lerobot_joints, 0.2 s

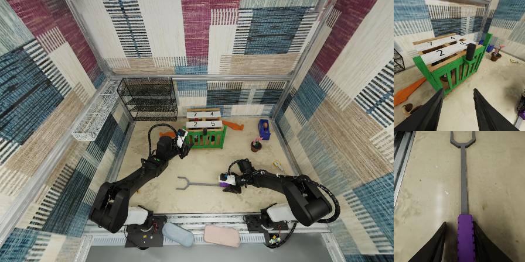R joints 23 80 25 -13 -39 -55, 181 -113 15, 2 69 -72, 100 -7 -4, 45. L joints -24 78 44 13 17 5, 369 92 200, 70 -62 -34, -66 -75 3, 51. Camera -124 30 897, 64 1 -77, -1 -100 -2
{"right_j1.pos": 22.8, "right_j2.pos": 80.5, "right_j3.pos": 25.0, "right_j4.pos": -12.6, "right_j5.pos": -38.8, "right_j6.pos": -54.7, "right_grip.pos": 49, "left_j1.pos": -23.8, "left_j2.pos": 77.6, "left_j3.pos": 43.9, "left_j4.pos": 13.3, "left_j5.pos": 17.2, "left_j6.pos": 5.0, "left_grip.pos": 55}

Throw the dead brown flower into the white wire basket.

{"right_j1.pos": 22.8, "right_j2.pos": 80.4, "right_j3.pos": 25.3, "right_j4.pos": -11.1, "right_j5.pos": -38.5, "right_j6.pos": -54.4, "right_grip.pos": 50, "left_j1.pos": -20.1, "left_j2.pos": 74.5, "left_j3.pos": 36.7, "left_j4.pos": 22.0, "left_j5.pos": 20.4, "left_j6.pos": 6.1, "left_grip.pos": 49}
